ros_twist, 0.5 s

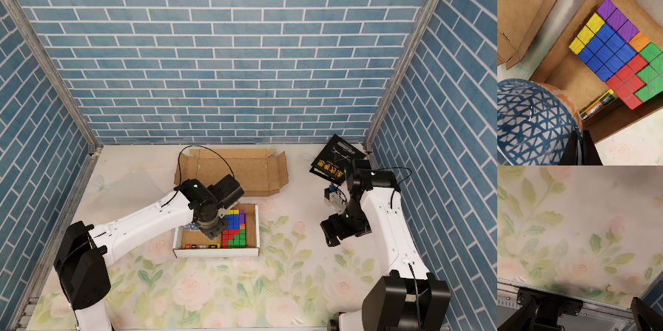R 230 -326 169, -1 0 -100, 34 -94 0, 88. L 294 46 134, 34 8 -94, -67 -68 -30, 6. Camera -119 -62 895, 64 -1 -77, -1 -100 0

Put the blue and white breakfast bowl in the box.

right_twist: {linear: {x: 0.000, y: 0.000, z: 0.000}, angular: {x: 0.00, y: 0.00, z: 0.00}}
right_gripper: {position: 0.087}
left_twist: {linear: {x: 0.001, y: 0.001, z: -0.071}, angular: {x: 0.00, y: 0.01, z: 0.00}}
left_gripper: {position: 0.000}
